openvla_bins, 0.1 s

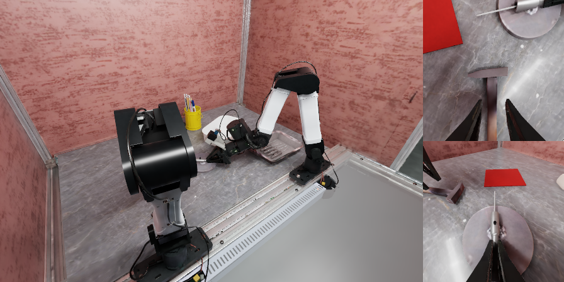R -10 81 854, -85 44 29, 1 -55 84, 11. L -154 148 707, 9 55 83, 98 11 -19, 40. Camera 561, 0 -84 -55

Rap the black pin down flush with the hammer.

128 128 128 128 128 128 0 128 128 129 128 128 128 110
